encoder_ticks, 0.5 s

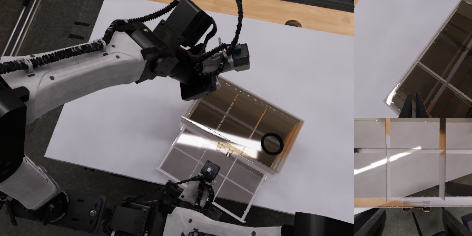R joints 89 86 37 -51 22 111, 68 -64 22, 38 -17 -91, -35 -94 3, 77. L joints -35 99 67 -26 22 32, 313 -63 119, 19 -59 -79, -95 -30 -1, 6. Camera 14 -40 709, 33 7 -94, 20 -98 0
3058,3030,2468,1471,2303,3310,77,1650,3177,2815,1752,2296,2408,6

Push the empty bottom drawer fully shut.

3059,3030,2479,1463,2329,3323,78,1654,3177,2814,1720,2287,2413,6
